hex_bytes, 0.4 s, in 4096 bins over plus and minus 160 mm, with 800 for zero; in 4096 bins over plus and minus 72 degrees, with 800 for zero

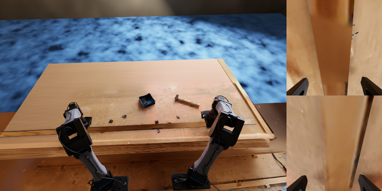R 448 867 433, -1 100 3, 7 3 -100, 81. L -402 868 384, 0 100 3, -2 -3 100, 84. Camera 888, -1 78 62, 100 1 0

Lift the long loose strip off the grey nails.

7F980D8557F77FE7FE2017EE7EC85280D7F6800195
